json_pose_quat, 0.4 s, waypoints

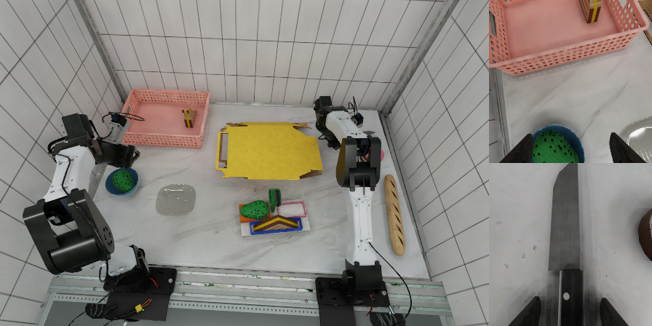R 553 -356 15, 24 -59 -77, -93 -38 0, 51. L 347 395 161, 62 -16 -77, -25 -97 -1, 74. Camera -145 0 856, 56 3 -83, 5 -100 1
{"right": {"position": [0.553, -0.356, 0.015], "rotation": [0.191, 0.781, -0.524, 0.283], "gripper": 0.051}, "left": {"position": [0.347, 0.395, 0.161], "rotation": [0.041, 0.932, -0.121, 0.338], "gripper": 0.074}}

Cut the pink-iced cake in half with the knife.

{"right": {"position": [0.554, -0.356, 0.016], "rotation": [0.191, 0.779, -0.525, 0.284], "gripper": 0.008}}
